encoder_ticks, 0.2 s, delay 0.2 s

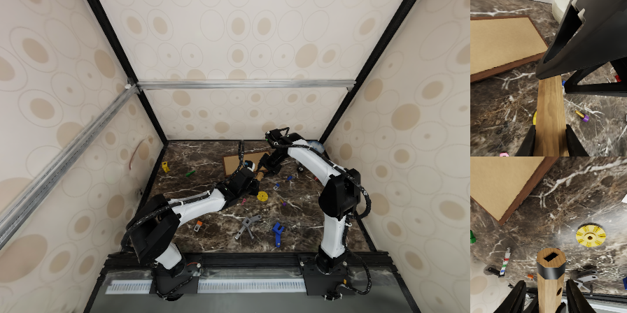R joints 24 117 108 -71 -21 59, 368 -74 155, -1 40 -92, -55 -77 -33, 39. L joints -49 95 56 1 -3 -32, 316 -38 144, 57 -57 -60, -40 -82 40, 28. Camera -55 64 799, 63 -1 -77, -1 -100 0
2321,3378,3272,1243,1809,2714,39,1495,3132,2690,2065,2013,1685,28

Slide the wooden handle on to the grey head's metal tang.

2313,3374,3285,1223,1807,2711,39,1495,3132,2690,2064,2013,1685,0
